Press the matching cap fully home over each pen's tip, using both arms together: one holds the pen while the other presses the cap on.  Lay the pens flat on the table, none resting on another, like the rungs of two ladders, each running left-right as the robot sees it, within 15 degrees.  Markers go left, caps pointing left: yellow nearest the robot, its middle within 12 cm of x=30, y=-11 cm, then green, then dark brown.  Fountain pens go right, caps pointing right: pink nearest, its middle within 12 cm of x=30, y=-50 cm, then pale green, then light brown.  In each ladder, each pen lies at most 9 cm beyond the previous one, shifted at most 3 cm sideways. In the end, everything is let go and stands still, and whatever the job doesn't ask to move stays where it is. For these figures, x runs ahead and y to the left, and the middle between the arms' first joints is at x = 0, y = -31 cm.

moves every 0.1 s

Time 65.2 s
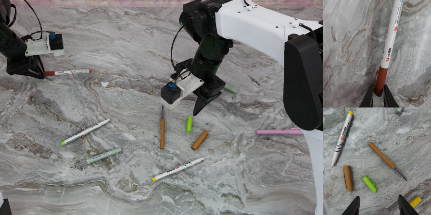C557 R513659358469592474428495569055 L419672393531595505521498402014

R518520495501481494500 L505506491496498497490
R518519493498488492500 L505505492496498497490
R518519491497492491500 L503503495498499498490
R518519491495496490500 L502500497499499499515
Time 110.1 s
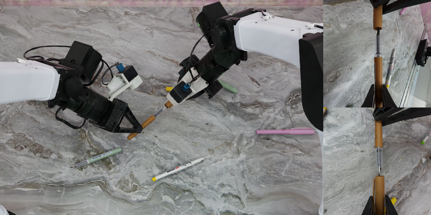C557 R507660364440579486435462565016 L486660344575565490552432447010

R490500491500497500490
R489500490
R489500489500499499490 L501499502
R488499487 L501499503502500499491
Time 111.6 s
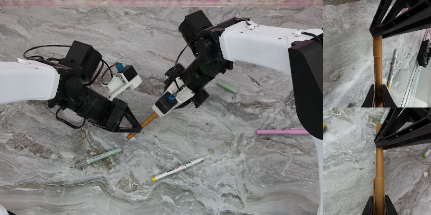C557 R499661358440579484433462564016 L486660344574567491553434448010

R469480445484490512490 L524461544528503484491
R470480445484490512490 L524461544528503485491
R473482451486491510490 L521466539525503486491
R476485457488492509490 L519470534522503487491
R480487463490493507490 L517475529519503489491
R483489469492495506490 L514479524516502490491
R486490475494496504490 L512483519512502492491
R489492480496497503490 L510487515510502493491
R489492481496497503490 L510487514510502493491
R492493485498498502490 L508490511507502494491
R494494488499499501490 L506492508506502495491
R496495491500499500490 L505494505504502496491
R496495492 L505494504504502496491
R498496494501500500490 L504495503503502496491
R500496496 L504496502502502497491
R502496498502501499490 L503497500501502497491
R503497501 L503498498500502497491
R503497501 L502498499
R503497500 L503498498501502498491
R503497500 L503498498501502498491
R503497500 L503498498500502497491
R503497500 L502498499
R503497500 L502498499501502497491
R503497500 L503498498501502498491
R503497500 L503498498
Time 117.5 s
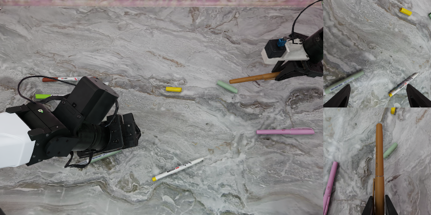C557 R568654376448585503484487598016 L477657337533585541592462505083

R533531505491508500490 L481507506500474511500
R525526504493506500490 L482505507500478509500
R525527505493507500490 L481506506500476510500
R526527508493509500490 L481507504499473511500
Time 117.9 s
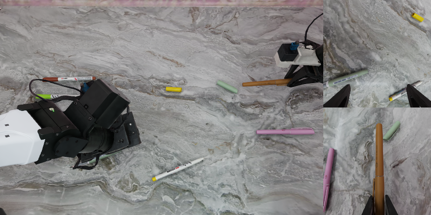C557 R577661377448586502492493599016 L476658337522587543592467519083

R522525508494508500490 L482507503500476511500
R519526506494508500490 L480508502499473512500
R515525505495507500490 L477508502498470513500
R509524505496505500490 L477508500497468514500
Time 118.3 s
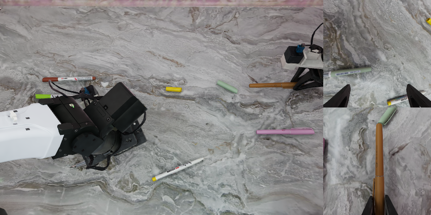C557 R582666378449586502498496600016 L476659336509591541589474537083

R505525504496504500490 L476508499497467514500
R503522502497503500490 L473509497497467515500
R501520501497502501490 L472509496496466515500
R501518498496502501490 L472509495496467515500
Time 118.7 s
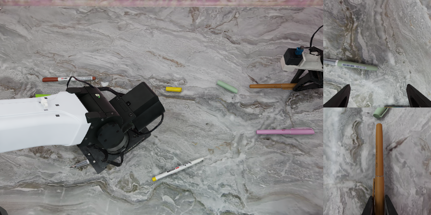C557 R584669380449586504500495600016 L475661335494594534578483560083

R500516497495501501490 L472508493495467515500
R500515496495502501490 L473506493494468515500
R500514496495502501490 L473505492494468515500
R500513496495502501490 L474504492494473514500
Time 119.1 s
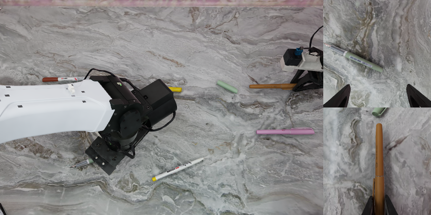C557 R584670380449586504500495600016 L474663335482595524561492579083

R500513495495501502490 L474504491495478513500
R500512496496501501490 L475503492497484512500
R500507497497501501490 L476503494498489511500
R500501499499501501514 L478503495499492511500
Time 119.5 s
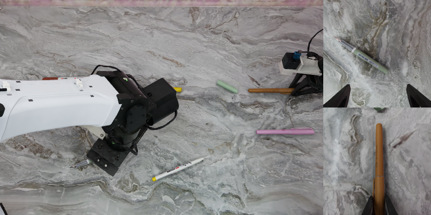C557 R584673379448586501501499600017 L473663333478596518552495585083

R500498500500500500514 L479502497499494511500
R500495499500500500512 L480502497499494511500
R499491499 L482501498500496510500
R499478499 L486500500501497507500
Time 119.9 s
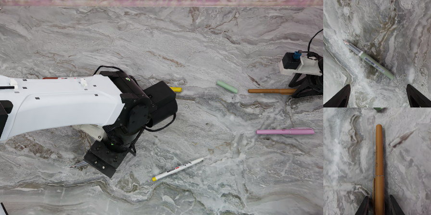C557 R584673379448586501501500600029 L470664332472595516548500588083

R499466500 L490498501502499505500
R496454501501501500500 L494499501501500503500
R493446502502503500500 L497500500
R483444500502507500500
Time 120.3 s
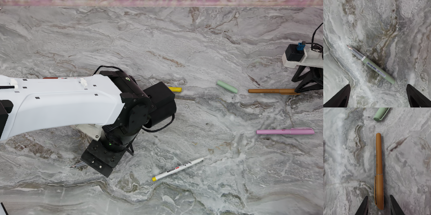C557 R584667379448586500503501600029 L468664333468593517547500588083

R474445499502511500500
R461459499502513500500
R452473497501514501500
R464485501501511501500
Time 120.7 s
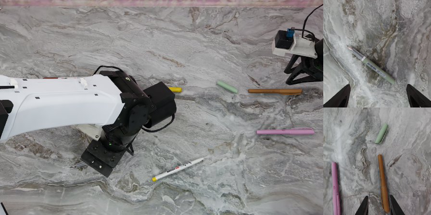C557 R573656376450587504514503599029 L468664333468593517547500588083

R468492507503513501510
R470494511505514501510
R467497508506516501505
R465497511507516500500
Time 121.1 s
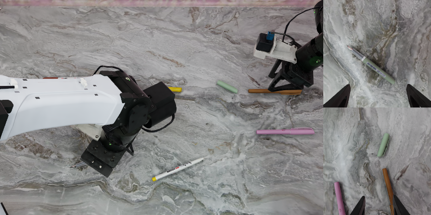C557 R563659375451587507526507596039 L468664333468593517547500588083

R468499514508517500500
R474501517509517499500
R478501518509517499500
R480498519509516499500
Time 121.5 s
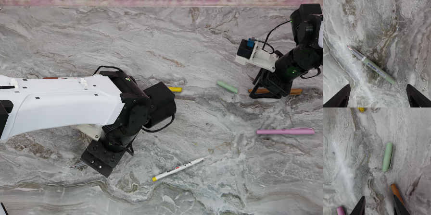C557 R554664374454588512540508591039 L468664333468593517547500588083

R484493519510513500500
R486490519510512500500
R488488518510510500500
R488487516510509500500
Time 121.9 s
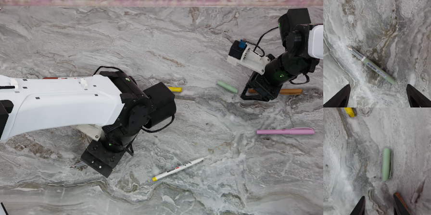C557 R551667375456588518550507586039 L468664333468593517547500588083

R488487515510507500500
R490486514509506500500
R490485515509505500500
R489484515509505500500
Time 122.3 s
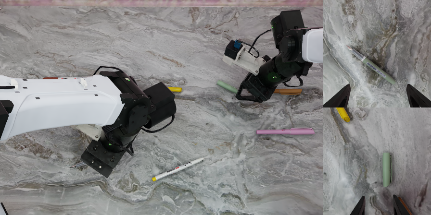C557 R548668375459589521556507583039 L468664333468593517547500588083

R489484513509504500500
R492484513509503501500
R495483513510501501500
R496483513510500501500
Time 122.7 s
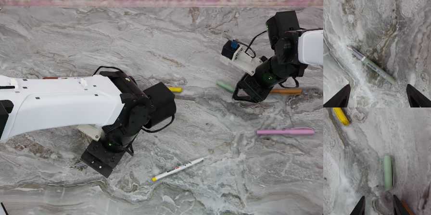C557 R547668375459589522558507581039 L468664333468593517547500588083

R496483513510500501500
R496483513509500501500
R496485512508500501500
R497490508505499500500
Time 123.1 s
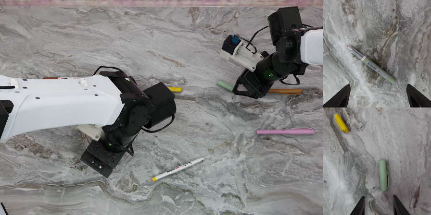C557 R547665377459587527559502581039 L468664333468593517547500588083

R498496504
R499499502
R500499502
R500499502
R500499502
R500499502
R500499502
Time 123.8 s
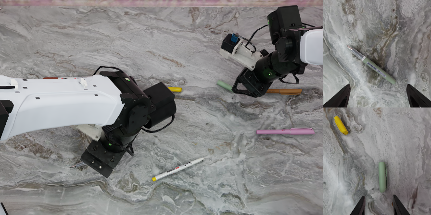C557 R546664378459587529558501581039 L468664333468593517547500588083

hold
hold
hold
hold
R500501499
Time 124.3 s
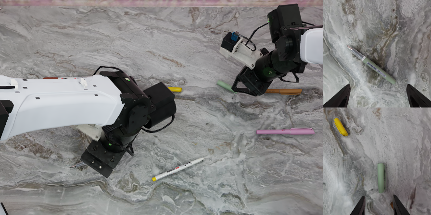C557 R546663379459587529558500581039 L468664333468593517547500588083

R497508502500499500491 L497507502500500500489
R493515506500498500491 L495514503500500500489
R490523510500497500494 L493521504500500500493
R488530513499497500500 L493525506
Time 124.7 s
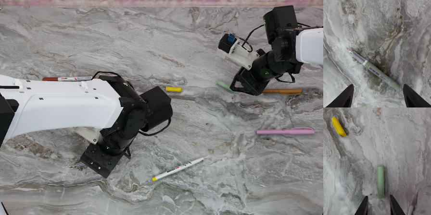C557 R544667380459587528557500582030 L465668332467593516547502588073

R490528511 L496524507
R493524509 L499522507
R496515505 L502513507
R498509504 L503507507
